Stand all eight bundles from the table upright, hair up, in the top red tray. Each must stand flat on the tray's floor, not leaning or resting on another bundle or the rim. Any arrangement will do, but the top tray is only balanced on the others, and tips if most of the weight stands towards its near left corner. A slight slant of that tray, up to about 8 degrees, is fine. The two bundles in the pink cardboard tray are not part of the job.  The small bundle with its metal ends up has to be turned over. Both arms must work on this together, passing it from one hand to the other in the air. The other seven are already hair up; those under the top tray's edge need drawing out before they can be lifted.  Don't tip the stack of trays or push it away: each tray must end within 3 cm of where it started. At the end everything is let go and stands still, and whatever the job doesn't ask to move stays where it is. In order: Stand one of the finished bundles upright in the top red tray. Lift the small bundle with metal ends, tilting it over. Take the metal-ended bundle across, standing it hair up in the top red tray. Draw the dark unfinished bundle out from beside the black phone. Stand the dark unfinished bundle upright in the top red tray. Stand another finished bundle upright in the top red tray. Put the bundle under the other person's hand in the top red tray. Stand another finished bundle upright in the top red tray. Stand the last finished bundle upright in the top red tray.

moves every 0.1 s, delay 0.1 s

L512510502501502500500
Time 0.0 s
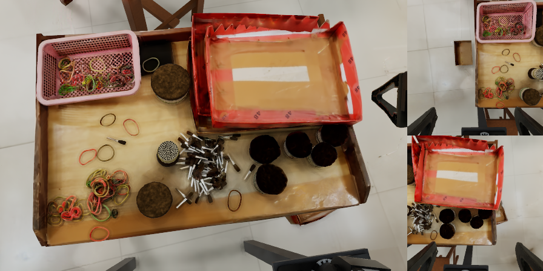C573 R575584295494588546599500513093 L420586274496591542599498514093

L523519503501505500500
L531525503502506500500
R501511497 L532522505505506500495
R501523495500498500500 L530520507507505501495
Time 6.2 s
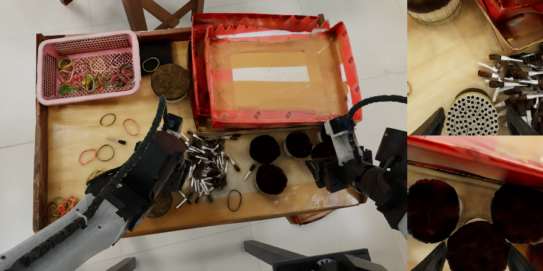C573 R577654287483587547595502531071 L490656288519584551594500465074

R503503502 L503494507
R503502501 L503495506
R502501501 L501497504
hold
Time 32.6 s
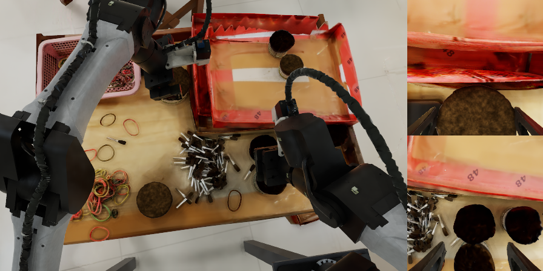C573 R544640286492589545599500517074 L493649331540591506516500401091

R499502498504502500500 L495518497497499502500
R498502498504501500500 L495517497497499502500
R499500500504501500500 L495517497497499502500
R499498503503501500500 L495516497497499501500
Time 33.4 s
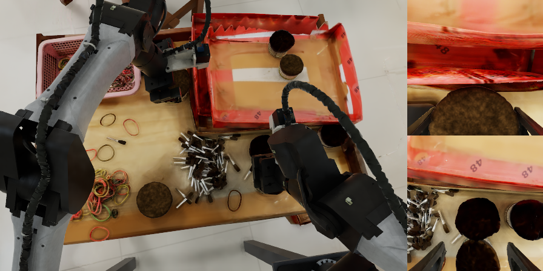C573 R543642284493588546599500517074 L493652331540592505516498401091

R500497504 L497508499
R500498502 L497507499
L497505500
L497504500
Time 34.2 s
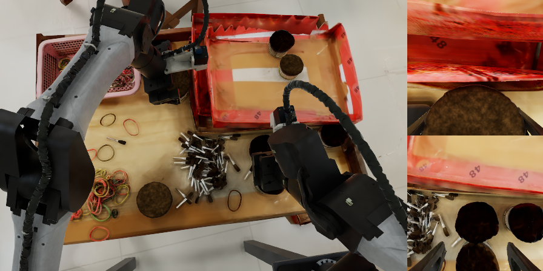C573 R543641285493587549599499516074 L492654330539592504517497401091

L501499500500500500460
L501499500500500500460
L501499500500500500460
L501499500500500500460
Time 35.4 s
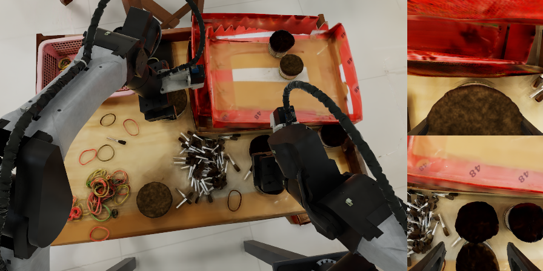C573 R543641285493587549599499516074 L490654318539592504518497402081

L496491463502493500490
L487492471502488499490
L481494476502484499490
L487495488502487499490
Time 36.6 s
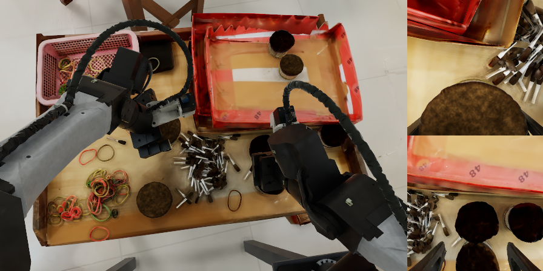C573 R543641285493587549599499516074 L486655302537592508531496405092

R499518508 L500492503508489490500
R498523512 L501492504510485485500
R496523514 L505491508511484482500
R495513514 L509490510509489484500
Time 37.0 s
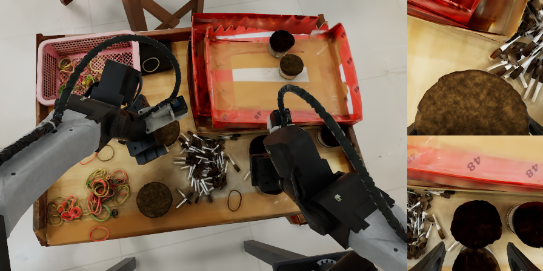C573 R544646285494588547599498515074 L483656300541590517542499409092

R495510514503499502500 L510489512509490484500
R495509513503499502500 L511487512510491485500
R497511511 L509488509510491485500
R497509509 L509487510508493488500
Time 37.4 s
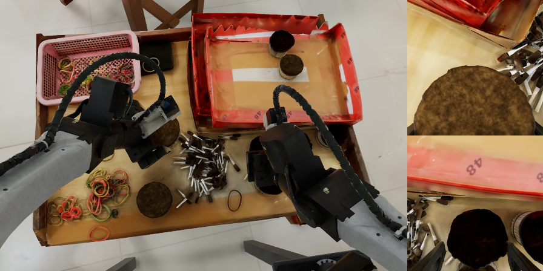C573 R543650288494587548599499515074 L483657300547584528553499415092

R497507509 L509486512509494488500
R498507509 L508486512509494488500
R499509508 L507487508509494488500
R499510508 L507487508509493488500
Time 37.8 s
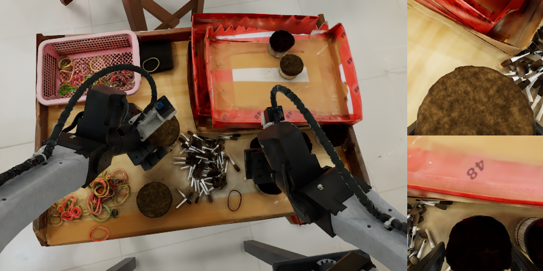C573 R542652289494587549599499515074 L483657301551578536560498420092

R498508507 L507486510508495490500
R498505505 L508485510507498492500
R499503504 L508485511506500494500
R500503503 L507488507505501495500
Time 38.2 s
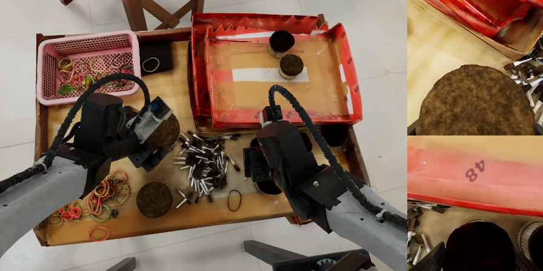C573 R542654290493587549599499515074 L484657301553574542565498424092

R500503503 L506490505504501496500
R500503502 L505490505504501497500
R500503501 L505491504503501497500
R499502501 L503493503503501498500
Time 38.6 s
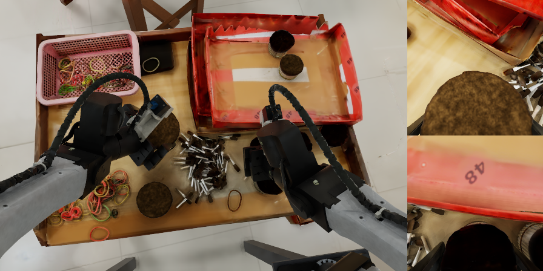C573 R542654291493587549599499515074 L484655302554571544565498424092

L502496502
hold
hold
hold
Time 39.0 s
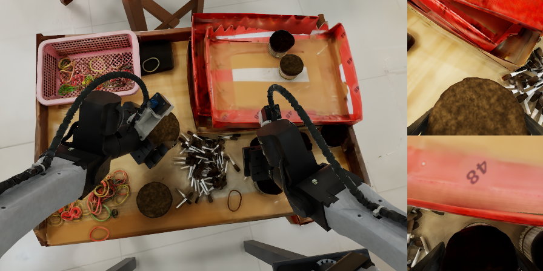C573 R542655291493587549599499516074 L485654303556569545564498423092

hold
L500502499
L499502499
L499502499
L500502499
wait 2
R501500500500500500460 L500501499499500501460
R501500500500500500460 L499501499499500501460
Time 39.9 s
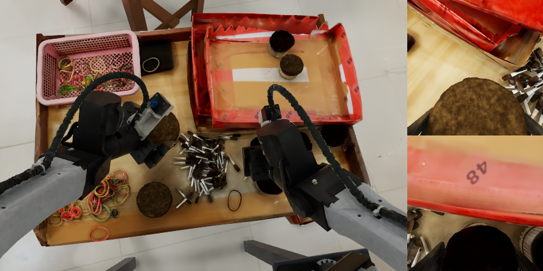C573 R542655291493587549599499516065 L485654303556569545564498423087

R500500500500500500460 L499501500499500501460
R500500500500500500460 L499501499499500501460
R500500500500500500460 L499501500499500501460
R500500500500500500460 L499501500
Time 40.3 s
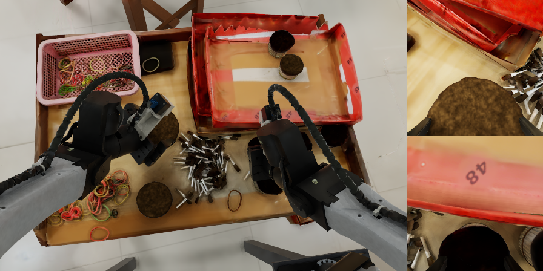C573 R542655291493587549599499516049 L485653303556569545564498423081

R500486500 L500487500
R500472500 L499474499
R500455500 L500457500
R499441503 L502442504
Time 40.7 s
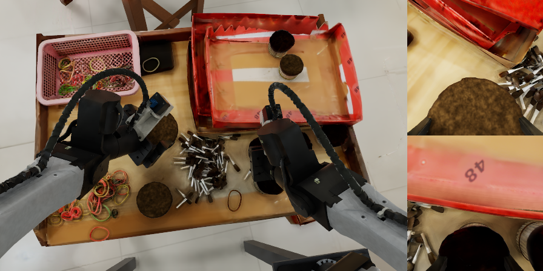C573 R542652291493588548599499516049 L485651301555572543564496424081

R500439501 L503435507504501499490
R502444496 L503437505503501499490
R504459491496499498490 L502453502
R505469490496499498490 L501467500
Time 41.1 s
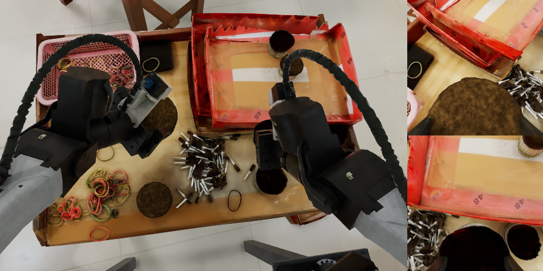C573 R541633294491585551599501516049 L485633303555570545565498424081

R505480491497500498490 L501479499
R503484493 L501484500
R502486496 L502484503503501499490
R500487499 L503483506505501498490
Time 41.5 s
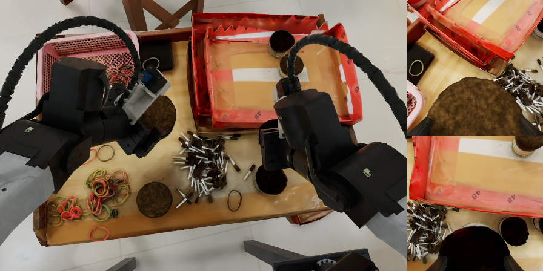C573 R542629291493588547599499516049 L484629301554573541565495424081

R499487500 L504482509506501498490
R499487502503500502490 L504481510507501498490
R498487502503500502490 L504481510507501498490
R498487503503500502490 L504482510507501498490
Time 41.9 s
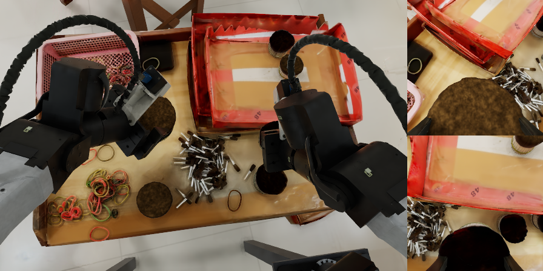C573 R542629291494589546599498516049 L484629301554574541565495424081

R498488502503500502490 L503484509507501498490
R499493501 L503488507505500498490
L502493505504500498490
L502497503
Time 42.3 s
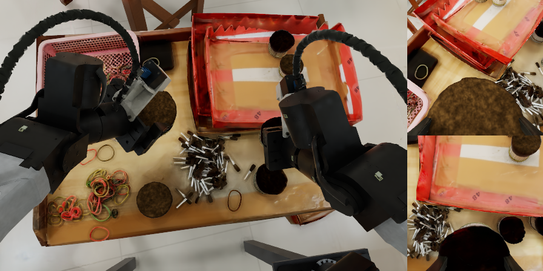C573 R542626291492587549599500516049 L485626303555571544564498423081

L501499502
hold
L501501498
L500502498
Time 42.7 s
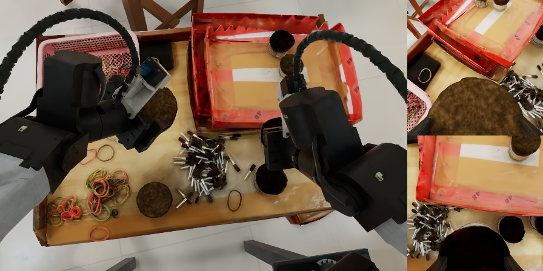C573 R542626291493587549599500516049 L485625304555570546564499423081

L500503497
L500503497
L500503497
L500503497
L500503498
L500503498
L500502499
L500502499
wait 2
R506500514500502500490 L510500509499498500490
R513500527500504500490 L520500518499497500490
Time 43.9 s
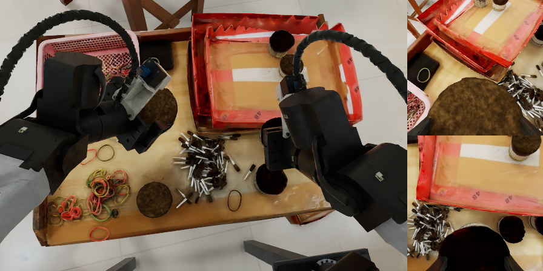C573 R542626291492587549599500516049 L485625303556570545564498423081

R519500539500506500490 L528499528500495501490
R513499531501504500490 L523501527500495502490
R511498532502502500490 L521502529501493502490
R512497534502503500490 L521503531500492502490
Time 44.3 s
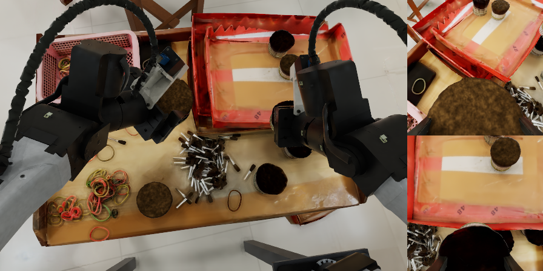C573 R548626301497588548600499508049 L493624308556569545565497424081

R517498542501504500490 L526502536501491502490
R513499533501503500490 L522502530501492502490
R512499532501503500490 L521503528501492503490
R513499533501503500490 L521503531501491503490
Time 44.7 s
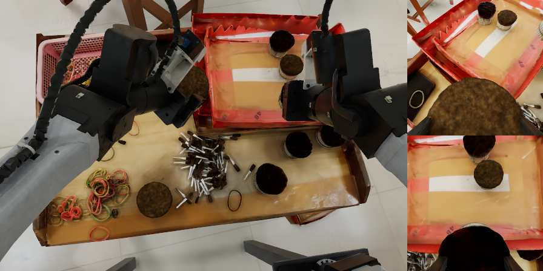C573 R553626312500588548600499502049 L500624315554569548569496428081

R518499540501505500490 L526503536501491503490
R515500531501504500490 L520506527500492503490
R514501531501503500490 L519509525499492503490
R515500533501504500490 L519510526498491504490
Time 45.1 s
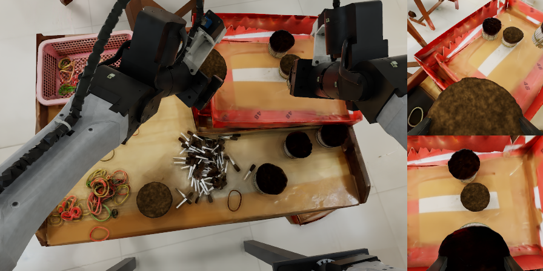C573 R558625322502587548600500496049 L508622324552568552572497431081

R519500540500505500490 L525508532499491504490
R515502530500504499490 L520509525499492504490
R515503528499504499490 L519511523498492504490
R516504528498504499490 L519512524497491504490
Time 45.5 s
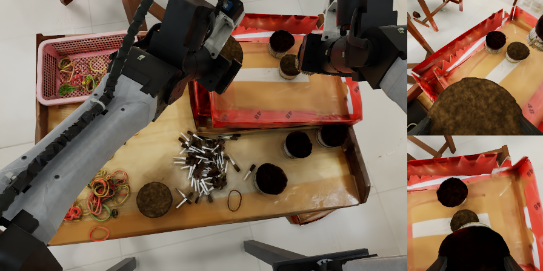C573 R563624334505587550600500490049 L516622332550567555576497435081

R520503537498506500490 L523511531498490504490
R518506527498505500490 L518513523498492505490
R517510524497505499490 L517519519498492505490
R516512525496505499490 L517523520497492506490
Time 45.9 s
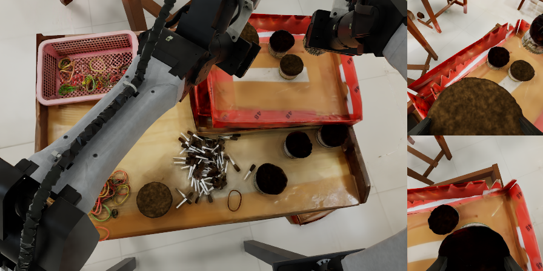C573 R568623345507586550599501485049 L524621340547567557579497439081

R520512534497507500490 L521524526498491505490
R517512523497506500490 L514523519498492505490
R512524509497505499490 L504534508497494506490
R506531499496502499490 L496539500496495506490
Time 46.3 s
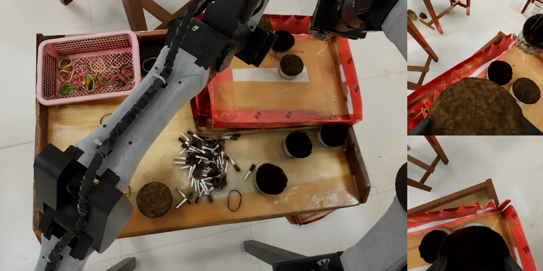C573 R573625355509586550598501480049 L532623346545567559581496442081

R503535499497502499490 L496539503498496505490
R503537500497501499490 L498537504499496504490
R503531501 L500526506502497503490
R503527502 L500522508503497502490
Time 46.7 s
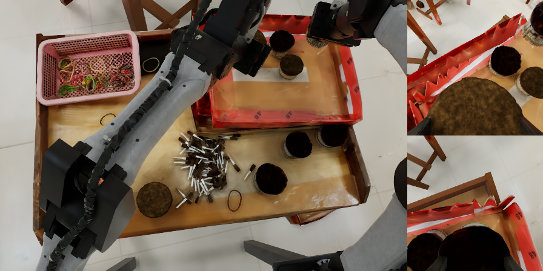C573 R573632355510587548598500480049 L531631345543571556582496443081

R503523502 L500522507502497503490
R503522501 L500521506502497503490
R503523500 L500520507502497503490
R503524499 L499524506502497503490
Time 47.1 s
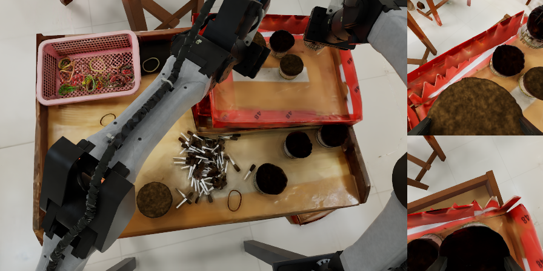C573 R573635356510587549598501480049 L531633345543570557582496443081

R503524498 L499525505501497504490
R503523498 L498526504501497504490
R503519498 L499521505501497503490
R503516498 L499519504501497503490
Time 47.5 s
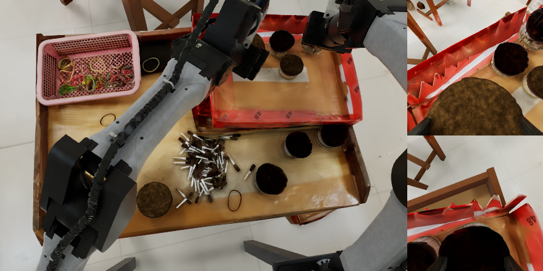C573 R573638356510587549598501480049 L531636345543570557582496443081

R503514498 L499516504501497503490
R503514497 L499515504501497504490
R503515497 L499516504501497504490
R503515497 L499516504501498504490
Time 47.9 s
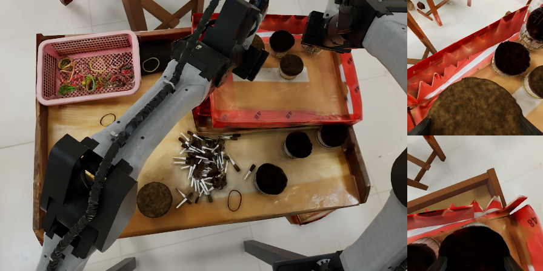C573 R573638356510587549598501480049 L531636346543570558583496444081

R503513497 L500515503501498503490
R503509498 L500511502
R502503499 L500504501
R502499500
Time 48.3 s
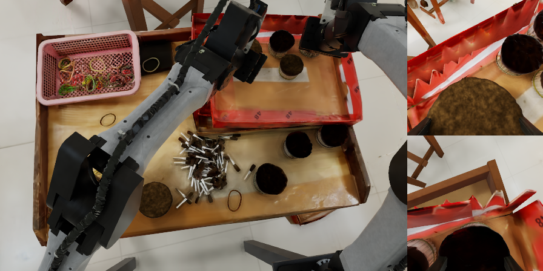C573 R573642355510588547598500479049 L531641346539571559584499445081

L500498501
hold
hold
hold
